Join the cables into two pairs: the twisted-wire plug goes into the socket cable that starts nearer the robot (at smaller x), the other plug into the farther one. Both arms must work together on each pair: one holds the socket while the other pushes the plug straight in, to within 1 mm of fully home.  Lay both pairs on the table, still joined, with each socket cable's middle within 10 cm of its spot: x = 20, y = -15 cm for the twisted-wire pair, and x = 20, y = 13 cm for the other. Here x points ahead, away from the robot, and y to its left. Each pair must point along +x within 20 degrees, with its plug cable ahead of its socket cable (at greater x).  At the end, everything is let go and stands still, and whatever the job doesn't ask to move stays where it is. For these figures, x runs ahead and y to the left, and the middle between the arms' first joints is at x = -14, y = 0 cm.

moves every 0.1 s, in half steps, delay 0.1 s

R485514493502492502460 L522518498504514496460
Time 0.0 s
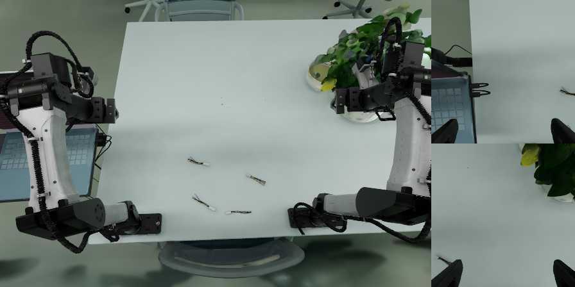C563 R600640355502586550600498500094 L416638350499589545600499504094

R469528485506486505460 L545534496509530491460
R448544477509476509466 L567546496515544487467
R434538474517468512487 L582536502524554484487
R449514487519474510493 L565510510525542486494
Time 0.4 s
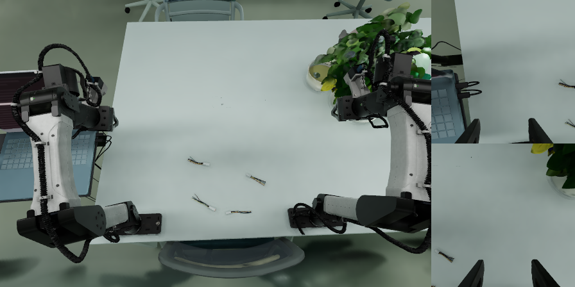C563 R596648351497588548600500505046 L421647348507590543600495494046

R447516491521474510500 L565508514525544486500
R440524494521470510500 L571514515528548485500
R448524493517474510500 L564514508521542486500
R445522489519472510500 L568516504524544484500
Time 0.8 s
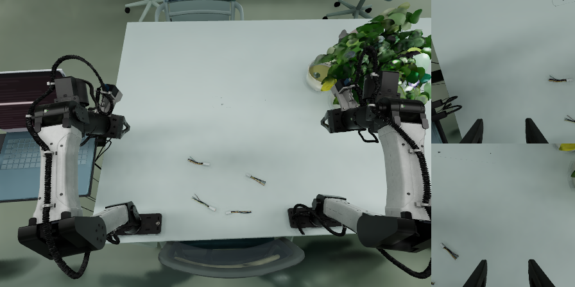C563 R588655346486585551598504519043 L430653347522586545596490473043

R441522490521470512500 L571514509526548484500
R449520491517474510500 L564512504523540486500
R445522489517472512500 L568512504524544484500
R441524490521470512500 L574514505526546482500
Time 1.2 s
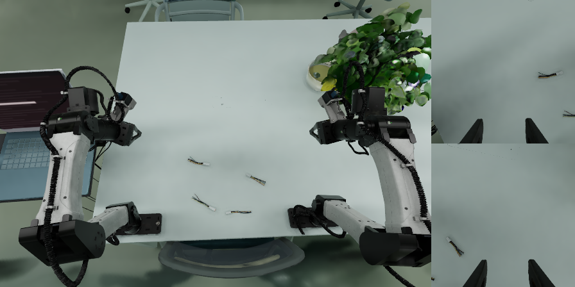C563 R582660343478582552596507529043 L436658347532583545590487459043

R449522489517474512500 L564510504524540484500
R443522487519472512500 L568512502524544482500
R439522490521470514500 L572512503526548480500
R449520491517474512500 L562508500524540482500
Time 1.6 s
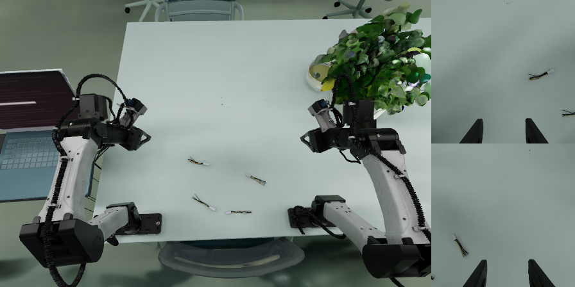C563 R575666340469579553591509540043 L444664347544579543581485444043

R445520487517474514500 L568512498524544482500
R441522488521472514500 L572514501526548480500
R449520489519476514500 L564508500522540482500
R443522487517474516500 L566516498520544480500
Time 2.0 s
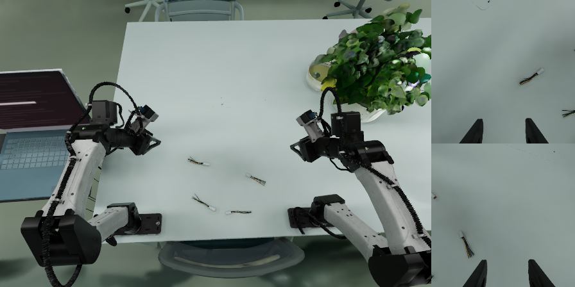C563 R568674336459576551585511552043 L452669346556574539569485429043

R439522490519474516500 L570522499522546478500
R448516493517478514500 L563518496518540482500
R443520487517476516500 L567522494518544480500
R441520490518476520500 L570518499522548478500
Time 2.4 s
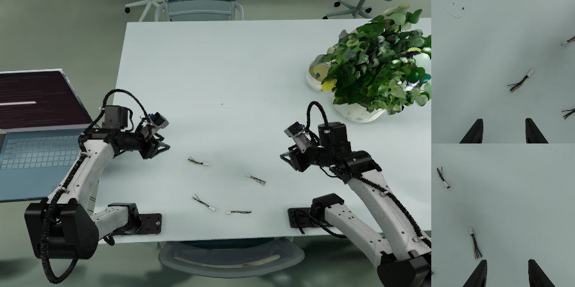C563 R561681332450572548577511563043 L460675345565569532555486418043

R450516493516480518500 L561516496518540480500
R443520489516476518500 L563522492516542479500
R438518492518474520500 L567520492520546478500
R448512493516480518500 L559516492516540479500
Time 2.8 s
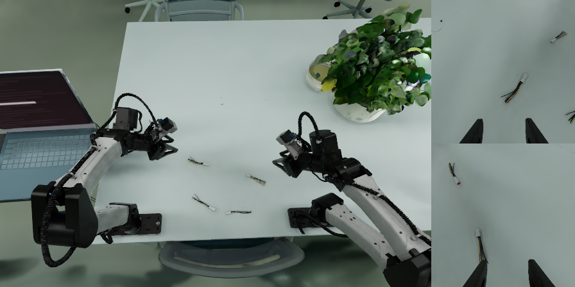C563 R555688329442568545569512572043 L467680345573564523539488409043

R445516489516478520500 L561524488516542477500
R438516492518476522500 L565524488518546476500
R446512493516478520500 L557516487514540477500
R442508493516478520500 L560524486514544477500
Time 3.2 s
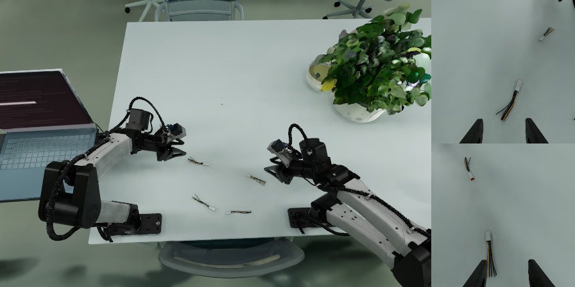C563 R548695325434564540559512580043 L475687344580559512521491403043

R438502496518478522500 L564524484519546474500
R440512496514480519500 L572534483516548475500
R452512501513488515500 L570528487516542475500
R461502510513494515500 L561512494516534475500
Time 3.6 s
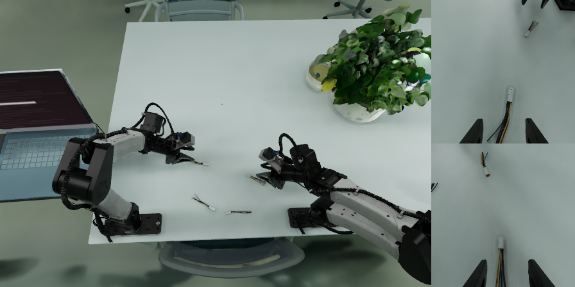C563 R542701322428561533550512586043 L483696341583555497501494400043

R471488513513498515500 L546494502516524477500
R478492518513500513500 L534494505512516481500
R484498517511502511500 L527494507510512483500
R487508513509502509500 L526500502505510484500
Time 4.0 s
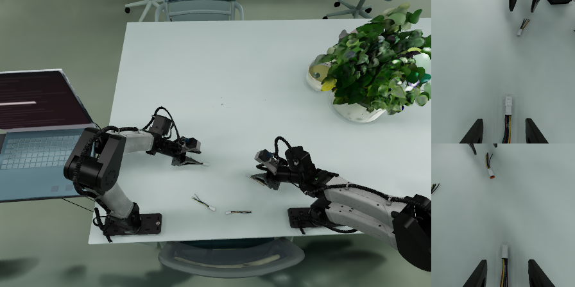C563 R539704323425558533547512587043 L487700341585552493492499400043

R489506511507502509500 L524502498501508486500
R489498513509502509500 L521502494499508486500
R487494513509502509500 L519504490497508486500
R489498511509500509500 L517508486495506487500
